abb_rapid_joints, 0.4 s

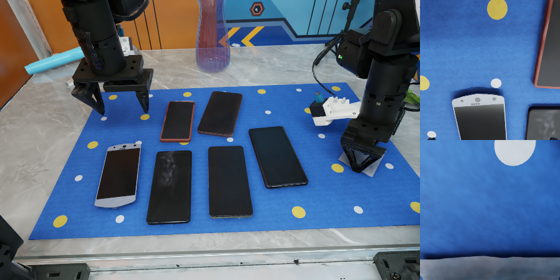R joints 11 94 50 -53 5 -37, 223 -277 16, -10 -11 -99, 74 -67 0, 84. L joints -24 95 73 -65 -2 -24, 285 186 105, 8 0 -100, 0 -100 0, 81. Camera -108 26 392, 72 0 -70, -3 -100 -3
T_ROB_R: MoveAbsJ [10.9,93.7,49.6,-52.8,5.2,-36.5], vmax, fine, tool0;
T_ROB_R: g_MoveTo 83.9;
T_ROB_L: MoveAbsJ [-23.8,94.5,72.8,-64.8,-1.9,-23.7], vmax, fine, tool0;
T_ROB_L: g_MoveTo 81.2;

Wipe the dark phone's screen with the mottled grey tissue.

T_ROB_R: MoveAbsJ [11.0,91.2,52.8,-58.5,5.1,-36.2], vmax, fine, tool0;
T_ROB_R: g_MoveTo 70.1;
T_ROB_L: g_MoveTo 80.1;
